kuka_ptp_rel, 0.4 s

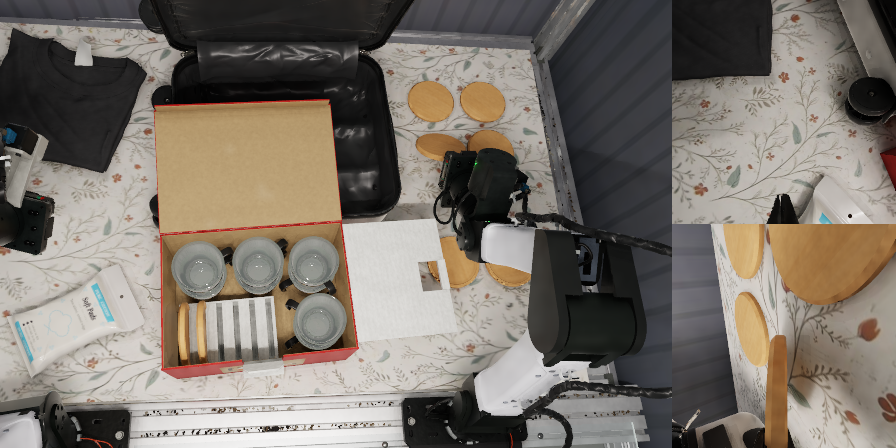R joints -3 105 39 34 -2 88, 448 -325 54, 85 -1 -52, -52 0 -85, 7. L joints 7 66 56 -48 12 19, 292 306 182, 54 -15 -83, -26 -97 1, 0. Camera 1 7 886, 35 -13 -93, -4 -99 12

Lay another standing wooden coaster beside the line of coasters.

R: PTP_REL {A1 -0.05, A2 2.39, A3 -0.09, A4 2.56, A5 -0.01, A6 0.35}
R: GRIP(0.0)
